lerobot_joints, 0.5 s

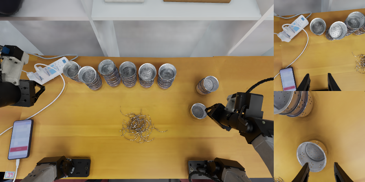R joints -9 63 34 -40 -9 32, 231 -319 72, 38 10 -92, -56 -77 -31, 44. L joints 5 69 88 -80 4 8, 254 321 297, 49 -2 -87, -7 -100 -2, 33. Camera 99 11 699, 35 0 -94, 1 -100 0
{"right_j1.pos": -8.6, "right_j2.pos": 62.7, "right_j3.pos": 34.2, "right_j4.pos": -40.1, "right_j5.pos": -8.8, "right_j6.pos": 31.5, "right_grip.pos": 47, "left_j1.pos": 5.2, "left_j2.pos": 68.7, "left_j3.pos": 88.0, "left_j4.pos": -80.1, "left_j5.pos": 3.9, "left_j6.pos": 8.4, "left_grip.pos": 35}

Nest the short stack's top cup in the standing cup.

{"right_j1.pos": -10.3, "right_j2.pos": 73.4, "right_j3.pos": 52.0, "right_j4.pos": -47.7, "right_j5.pos": -9.7, "right_j6.pos": 6.4, "right_grip.pos": 78, "left_j1.pos": 5.2, "left_j2.pos": 68.8, "left_j3.pos": 87.7, "left_j4.pos": -79.6, "left_j5.pos": 3.9, "left_j6.pos": 7.3, "left_grip.pos": 36}
